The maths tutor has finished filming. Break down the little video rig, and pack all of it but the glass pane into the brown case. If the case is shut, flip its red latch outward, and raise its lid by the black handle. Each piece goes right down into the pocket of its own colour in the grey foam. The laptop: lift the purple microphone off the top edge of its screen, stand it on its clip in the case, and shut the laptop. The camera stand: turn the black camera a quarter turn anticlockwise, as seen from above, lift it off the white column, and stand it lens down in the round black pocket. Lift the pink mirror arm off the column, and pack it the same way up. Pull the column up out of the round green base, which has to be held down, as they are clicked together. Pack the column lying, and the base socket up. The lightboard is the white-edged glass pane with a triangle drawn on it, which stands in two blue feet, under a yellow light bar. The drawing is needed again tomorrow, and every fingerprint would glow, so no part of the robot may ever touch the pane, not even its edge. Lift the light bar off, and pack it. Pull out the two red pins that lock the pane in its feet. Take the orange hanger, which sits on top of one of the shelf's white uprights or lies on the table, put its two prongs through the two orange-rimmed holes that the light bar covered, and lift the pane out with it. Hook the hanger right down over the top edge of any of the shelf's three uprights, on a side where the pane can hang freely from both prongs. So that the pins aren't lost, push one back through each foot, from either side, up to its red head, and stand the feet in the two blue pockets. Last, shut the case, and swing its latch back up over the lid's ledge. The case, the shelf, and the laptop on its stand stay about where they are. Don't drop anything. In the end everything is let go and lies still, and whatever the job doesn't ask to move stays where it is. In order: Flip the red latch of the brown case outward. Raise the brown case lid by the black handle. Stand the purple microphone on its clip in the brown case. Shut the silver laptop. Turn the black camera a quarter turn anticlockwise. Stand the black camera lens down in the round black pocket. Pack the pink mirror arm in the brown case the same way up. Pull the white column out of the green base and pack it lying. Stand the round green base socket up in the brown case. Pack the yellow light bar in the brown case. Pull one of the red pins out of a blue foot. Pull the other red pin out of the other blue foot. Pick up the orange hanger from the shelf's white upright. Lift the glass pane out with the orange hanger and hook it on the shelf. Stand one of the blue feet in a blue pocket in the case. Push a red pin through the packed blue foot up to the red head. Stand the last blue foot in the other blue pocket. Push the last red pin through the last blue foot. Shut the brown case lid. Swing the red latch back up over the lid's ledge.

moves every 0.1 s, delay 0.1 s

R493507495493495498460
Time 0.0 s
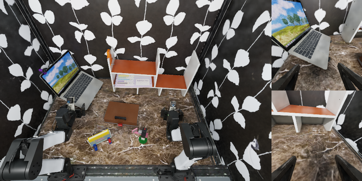C550 R566701383524534591597489478096 L403686382493525596599510505097

R487514489487491497460
R480515484482487496460
R476513483480484495460
R467504482480482495460
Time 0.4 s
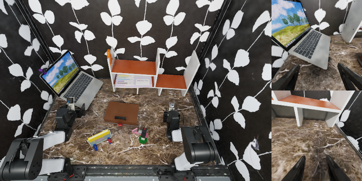C550 R564704380520544587598485485044 L403686382493525596599510505097

R461496483481480494464
R458487483484481495481
R459485483485482495500
R467490484486485495500
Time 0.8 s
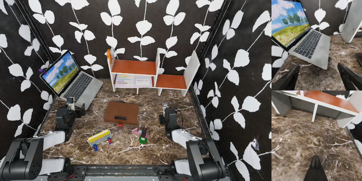C550 R552701376506556583598480506000 L403686382493525596599510505097

R468490484487486495500
R466488484488487495500
R463483485490486496500
R462479486491486496500
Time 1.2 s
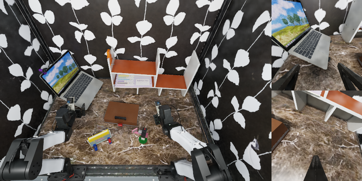C550 R540697372496565576595478524000 L403686382493525596599510505097

R464479486492487496500
R462479485491487496500
R475486488493491497500
R475489489493491497500
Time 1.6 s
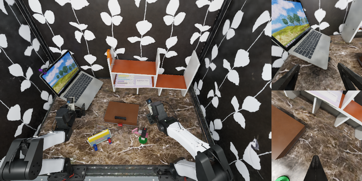C550 R527690369486570570589478539000 L403686382493525596599510505097

R471493487491490497500
R461489486491486497500
R470488490494490498500
R471491490493490498500
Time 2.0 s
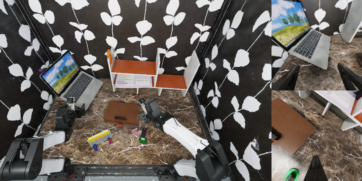C550 R517687366481575563584479551000 L403686382493525596599510505097

R468494488492489497500
R460492487491486497500
R457493486491484497500
R457495486491484497500
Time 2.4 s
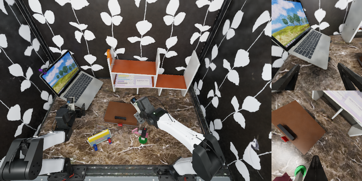C550 R506684364476580555577481561000 L403686382493525596599510505097

R461499486491485497500
R460505486490484497500
R460508487491484497500
R465508489492486497500
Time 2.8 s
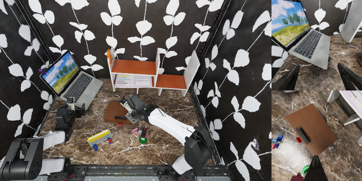C550 R493685361470584545566485573000 L403686382493525596599510505097

R467515488492485497500
R470519488491484497500
R471521489491484498500
R476522490492486498500
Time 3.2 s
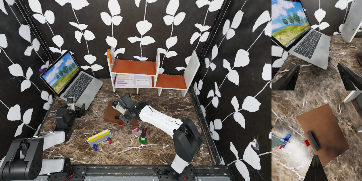C550 R483691359468589533555489583000 L403686382493525596599510505097

R482519490494489498500
R486515492495491499500
R487511494496492499500
R488508496497493500500
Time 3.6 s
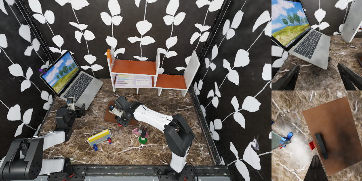C550 R479699357469592523547494588000 L403686382493525596599510505097

R489506497497494500500
R490506496498495500500
R490506496498495500500
R490506496498495500500
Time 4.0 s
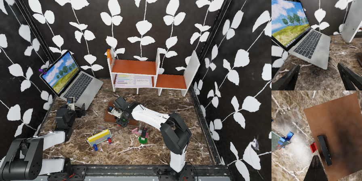C550 R477701357469593521544495590000 L403686382493525596599510505097

R490506497498495500500
R490503498498496501500
R491500498499496501500
R492498498499497502500
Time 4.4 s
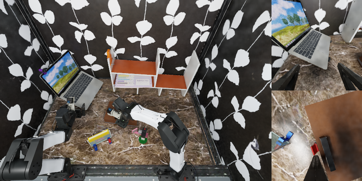C550 R477704356470594518542496590000 L403686382493525596599510505097

R493497498500497502500
R493498498500497501500
R494498498
R494498498
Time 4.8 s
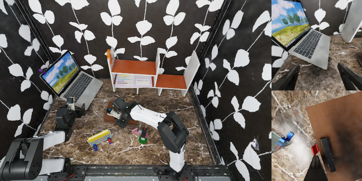C550 R476704356469593518541496591000 L403686382493525596599510505097

R497499498
hold
hold
hold
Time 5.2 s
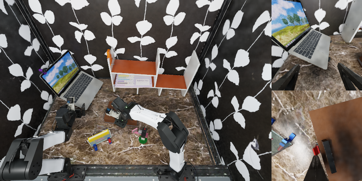C550 R474703356468593518540496592000 L403686382493525596599510505097

hold
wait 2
R501506500500500501500
R502510501
R503513501500500502500
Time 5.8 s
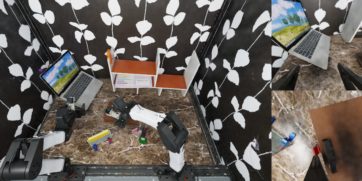C550 R474703356467593517540497592000 L403686382493525596599510505097

R505516501
R505515501
R503513501
R503514501501500501500
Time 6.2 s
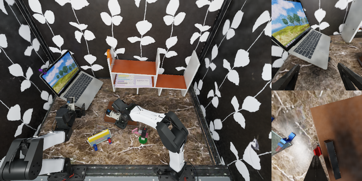C550 R474706355467593517539497592000 L403686382493525596599510505097

R504515500
R504514500
R504510500
R503507501
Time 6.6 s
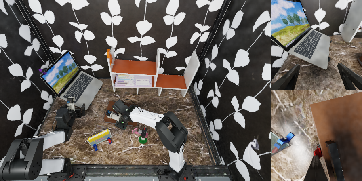C550 R474708355466592517538497592000 L403686382493525596599510505097

R504507500
R504507500
R504507500
R504505500
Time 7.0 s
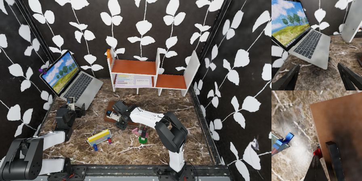C550 R474709355466592518538497592000 L403686382493525596599510505097

R504504500
R504504500
R503506498
R503508496
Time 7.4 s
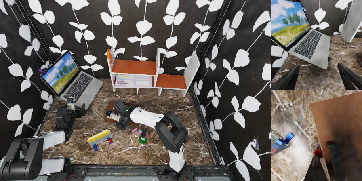C550 R474709355465592517538497592000 L403686382493525596599510505097

R503510494
R503511493
R504512493
R504513492499501498500
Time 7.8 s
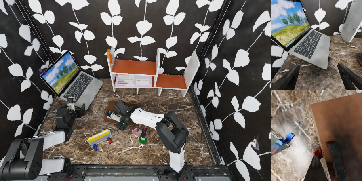C550 R474709355464591518538497592000 L403686382493525596599510505097

R503514491498501497500
R503515492498502497500
R504513494499503497500
R504513496500504498500
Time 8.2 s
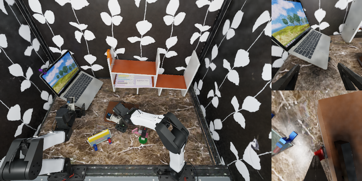C550 R474711352463591516536498593000 L403686382493525596599510505097

R504512497500504498500
R504510498500504498500
R504507500501504497500
R504505501501504497500
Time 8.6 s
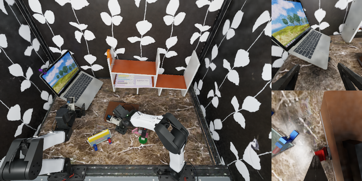C550 R473713350463591515536499593000 L403686382493525596599510505097

R504504502501503497500
R504504502500503497500
R504504502500503498500
R504504502500503498500
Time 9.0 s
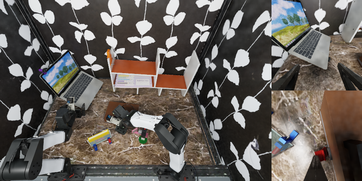C550 R474714350463592516536499593000 L403686382493525596599510505097

R504503502501503498500
R504502502501502498500
R503502501
R503502501
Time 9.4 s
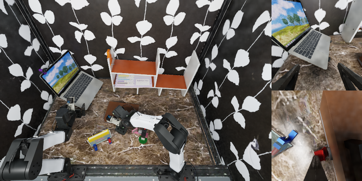C550 R474714350464592516538498593000 L403686382493525596599510505097

R503502501
R502501500
R502501500
R502501500
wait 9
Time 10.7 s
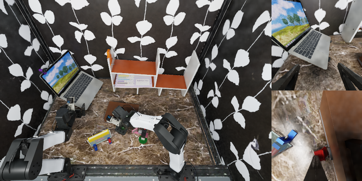C550 R474714350465592517538497592000 L403686382493525596599510505097

hold
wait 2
R505489490496501498500 L504508493492498500500
R511479481493502495500 L507516487485496499500
R511478481493502495500 L506515488485496499500
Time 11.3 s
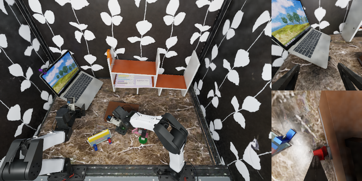C550 R475715350467593517539497592000 L403688381493529596599511504097

R508463487495502498500 L504514489485495499500
R498449497499502504500 L503516488483494499500
R489434506503502510500 L506516486482494499500
R486441505503501511500 L503511490487495499500
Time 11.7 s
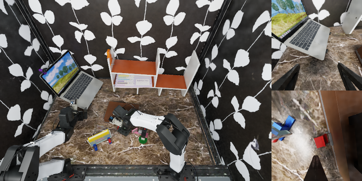C550 R481711346477597512541498591000 L407692377491543590599511505097

R501448504502502510500 L512502489488496499500
R515455503501503508500 L522494488489497499500
R524454503501504508500 L532485488490498499500
R528455499501503509500 L531484487490497499500
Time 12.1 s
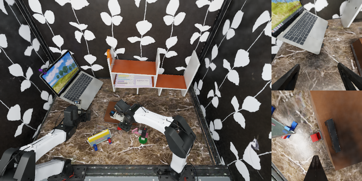C550 R484699349474595516546497589000 L414693374492553584599511503097

R531462494501501508500 L528490484488496500500
R533469489500500507500 L528494482487496500500
R519476489499498507500 L515498486489495500500
R518477489499497507500 L516500487489495501500
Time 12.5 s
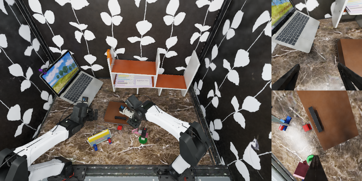C550 R498691350475595520553496585000 L427687371496560580600509499097

R521477489499496508500 L519500486488496501500
R530477487500497508500 L531496484488498501500
R519477488501496508500 L520495488492497500500
R518478487501495508500 L518498488491496501500
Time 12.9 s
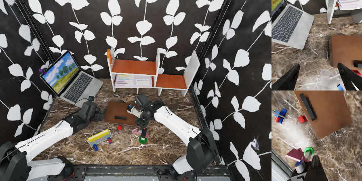C550 R509689349475595520556497583000 L437686368497567574600508496097

R520480488501495508500 L520500486489496501500
R529482486500497508500 L531498486488498501500
R532480488502499509500 L536497487489499500500
R530480489503499509500 L535498488489499501500
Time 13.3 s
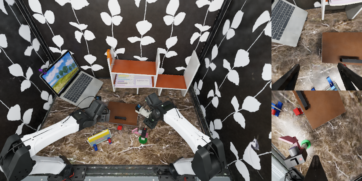C550 R521686347475595520559498581000 L448685365499574567600507494097

R530482491503499509500 L534500489489500501500
R516485492503497508500 L521500491491499502500
R516487492503496508500 L521505489490499501500
R518489492504496508500 L524509487487499501500
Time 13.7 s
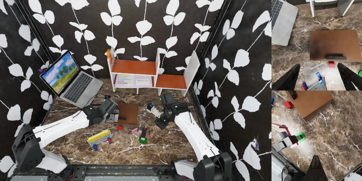C550 R534684346476594523564498577000 L459684363501579561599505491097

R525489493504498508500 L532512487486501501500
R515488494505497508500 L524511488488500501500
R508490494505496508500 L514512490489499501500
R505492495504497508500 L508511492490499502500
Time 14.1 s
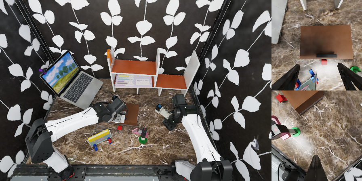C550 R545684345476594524568499573000 L469687361503585553599504489097

R506493495504498507500 L509511494492499502500
R504492497505498507500 L508510494493500502500
R500492498505497507500 L507509494493500502500
R498491499506497507500 L505507495494500502500
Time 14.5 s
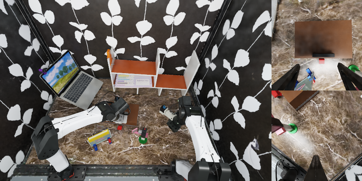C550 R551686343477594523571500571000 L472690360503588547599503489097

R496490500506497507500 L505506496495499502500
R495490500506498507500 L503506496495499502500
R495490501506498507500 L504505496495500502500
R496490501506498507500 L504505496496500502500
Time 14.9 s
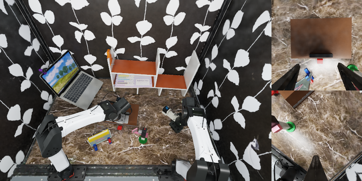C550 R554687343477594524572500569000 L474692360503590544599502489097

R494489502506497506500 L502504496496500502500
R491489502506496506500 L500504495497499502500
R488489502506496506500 L499502496497499502500
R488489502506496506500 L499502496498499502500
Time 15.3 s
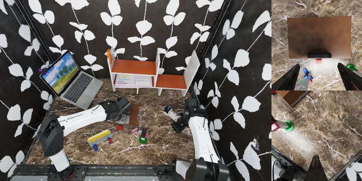C550 R556687343477594524573500568000 L476693360504591542599502488097

R488489502506496507500 L498502497498500503500
R488488502506496506500 L498502497498500503500
R489489502505497506500 L499501497498500502500
R492492502504498504500 L499501498
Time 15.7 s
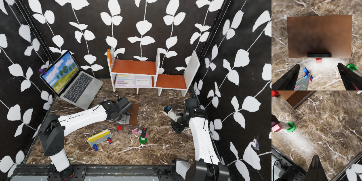C550 R555686343474593526572500569000 L476693359503591541599503488097

R494495502502499503500 L499500499
R497497502
R499498502
R500498502
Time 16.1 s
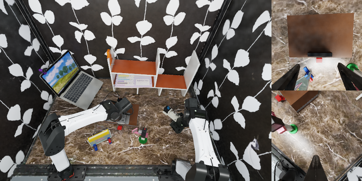C550 R553685343471592528571501570000 L475693359502591540599503488097

R501498502
R501498502
R501498502
R501498502
R501499501
hold
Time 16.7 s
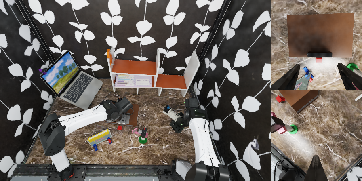C550 R553684343471591528571501570000 L475693359502591540599503488097

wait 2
L502505506500500499500
L504510511500501498500
L505510512500501497500
L504511511
L503510509
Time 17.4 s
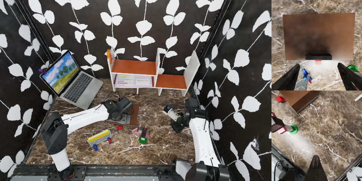C550 R553684343471591528571501570000 L476696361503592540599502489097

L502511507
L500513506
L498513505
L496514504
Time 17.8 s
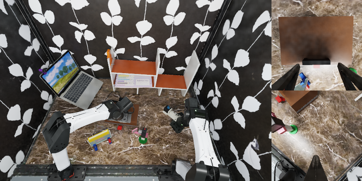C550 R553684343471591528571501570000 L478697363505591541599500489097

L496515503
L495514502
L495512501
L495509500
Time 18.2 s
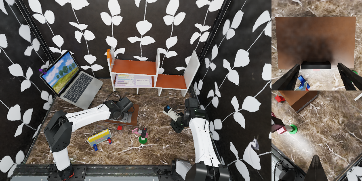C550 R553684343471592528571501570000 L478699364505591541599499488097

L495508499
L495508498
L495508498
L495506499
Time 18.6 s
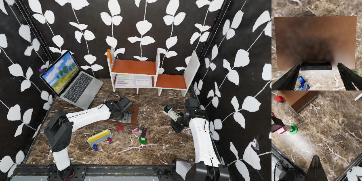C550 R553684343471592528571501570000 L478701364505591540599500488097

L497503500
hold
hold
hold
